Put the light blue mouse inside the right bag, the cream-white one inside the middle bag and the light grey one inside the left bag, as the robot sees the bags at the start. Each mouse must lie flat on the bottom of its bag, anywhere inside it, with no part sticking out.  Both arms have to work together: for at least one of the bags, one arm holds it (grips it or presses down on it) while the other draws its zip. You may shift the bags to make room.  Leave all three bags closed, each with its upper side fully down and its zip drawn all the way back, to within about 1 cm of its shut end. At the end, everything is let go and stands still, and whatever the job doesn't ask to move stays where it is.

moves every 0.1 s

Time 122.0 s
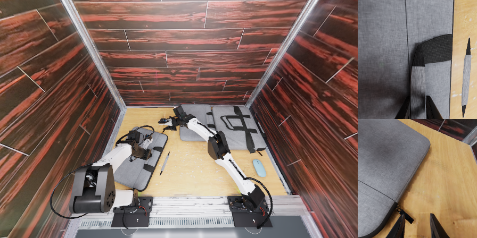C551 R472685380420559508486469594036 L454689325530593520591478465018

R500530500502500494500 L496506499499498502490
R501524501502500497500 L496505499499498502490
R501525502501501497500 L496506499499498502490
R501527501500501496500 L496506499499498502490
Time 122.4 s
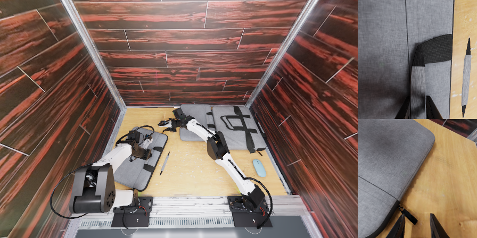C551 R472688380421561508485468594036 L454689325530593520591478465018

R500524502499501496500 L496505499499498502490
R500522502500501497500 L496506499499498502490
R500521501499501497500 L496506499499498502490
R501519500499501497500 L496506499499498502490
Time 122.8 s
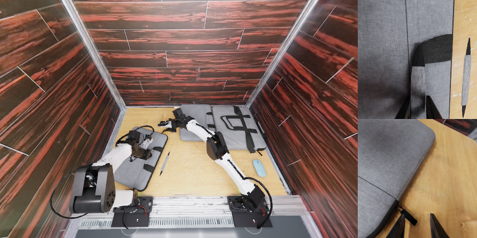C551 R472690380421561508485468593036 L454689325530593520591478465018

R501518500499501497500 L496505499499498502490
R501518500499501497500 L496506499499498502490
R501518500499501497500 L496506499499498502490
R501516500499501497500 L496505499499498502490
R500511500 L496506499
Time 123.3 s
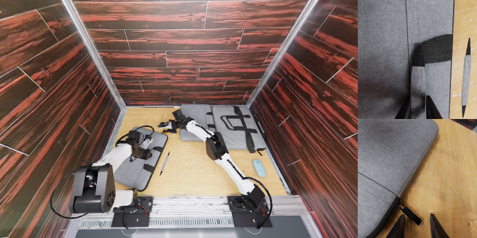C551 R472693380422562508485469594036 L454689325530593520591478465018

R499502500 L496506499
R498496500 L496506499
R499497499 L496505499
L496506499
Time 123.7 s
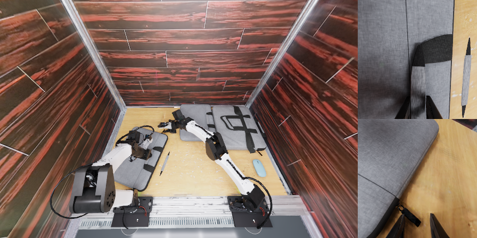C551 R472694380423563509485468594036 L454689325530593520591478465018

L496506499
L496505499
L496506499
L496506499
R501496498500500500494 L497507497
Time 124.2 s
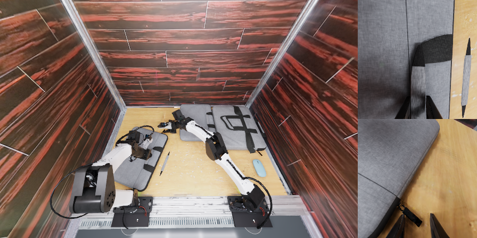C551 R472694380423563509485469594036 L454689325530593520591478465018

R502493495500500500494 L498509494500500501490
R503495493500500500490 L498509495
R502492492500500500494 L498509495
R503493492500500499491 L498509495
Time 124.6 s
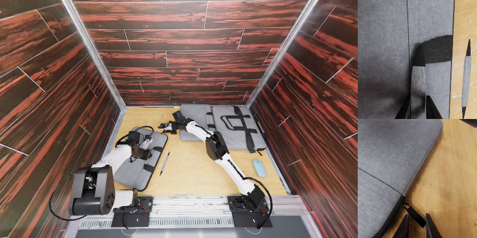C551 R472696379423563508485469594023 L454689325530593522591478466018

R503494491500500499493 L498509495
R503495490499500499490 L498509495
R503497490499500499494 L498509495
R502496492 L497509495
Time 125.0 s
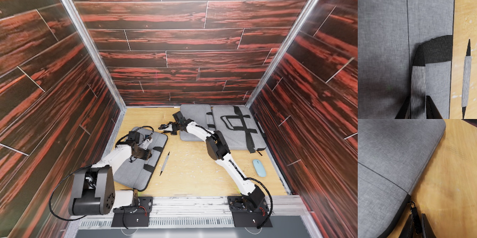C551 R473696377423563508484469594014 L454689325530593522591478466018

R502498494500500499486 L498509495
R501499494499500499486 L498509495
R501499494499500499488 L498509495
R501499495499500499488 L498509495
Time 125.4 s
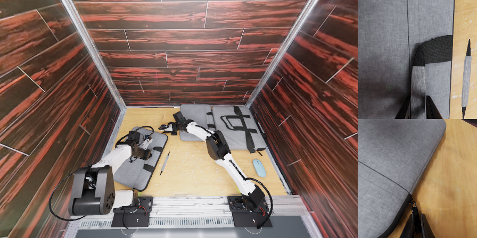C551 R473696377423563508484470594012 L454689325530593522591478466018

R501499495499500499488 L498509494
R501499495 L498509495
R501499495 L498509495
R500499495 L498509495
R500499496 L498509495
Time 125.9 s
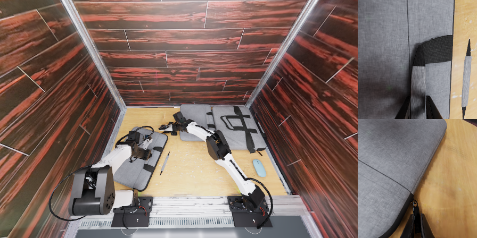C551 R474696376423564507485470594011 L454689325530593522592478466018

R500499497 L498509495
R500499498 L498509495
L498509495
L498509495
L498509495
L498509495
R506498502497503499490 L498508494497501502490
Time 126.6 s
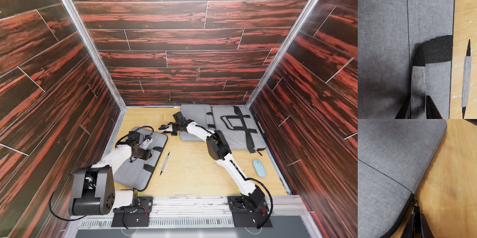C551 R474696376423564508485471594011 L454689325530593522592478466018

R512496504494505498490 L498506494497501503490
R517497502490508497490 L498506494497501503490
R520498500487509496490 L498506494497501503490
R523498499487510496490 L498506494497501502490
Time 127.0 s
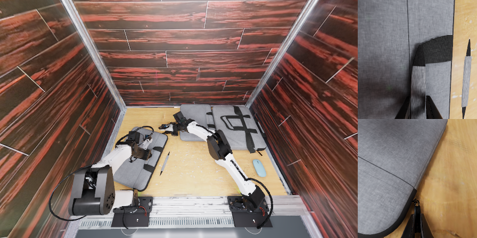C551 R476696375426566507487476596010 L454689325530593522592478466018

R524498499487509497490 L498506494497501502490
R525498500488508497491 L499506494497501502490
R524498501490507497491 L499506494497501502490
R525498500491507497491 L498506495498501502490
